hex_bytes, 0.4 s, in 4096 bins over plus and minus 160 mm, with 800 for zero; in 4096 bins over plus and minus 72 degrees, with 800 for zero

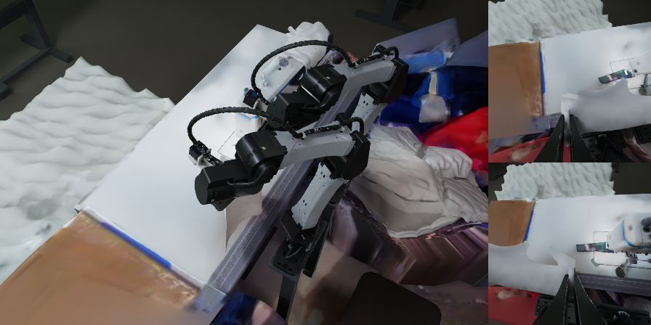R 36 818 711, -61 76 22, 44 10 89, 9. L -75 811 546, -47 78 41, 66 0 75, 9. Camera 1097, 0 79 61, 100 0 0

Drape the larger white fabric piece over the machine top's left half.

8038018117F77FD7FDFFF7FB7F68137F87FE802FFF
